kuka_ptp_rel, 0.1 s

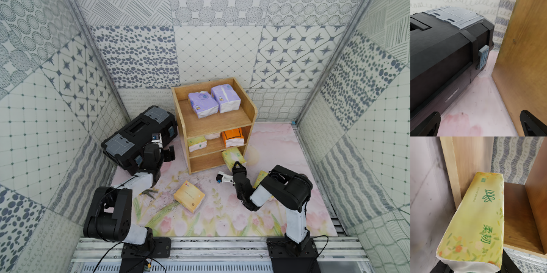R joints 43 114 30 63 41 -79, 368 -114 58, 96 -1 -29, 29 6 95, 41. L joints -6 84 38 22 -5 -6, 427 274 153, 90 -2 -43, 1 -100 8, 91. Camera -118 57 900, 64 0 -77, 0 -100 0

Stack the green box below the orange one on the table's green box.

R: PTP_REL {A1 4.36, A2 -4.99, A3 -4.13, A4 -3.57, A5 3.97, A6 2.31}
R: GRIP(22.3)
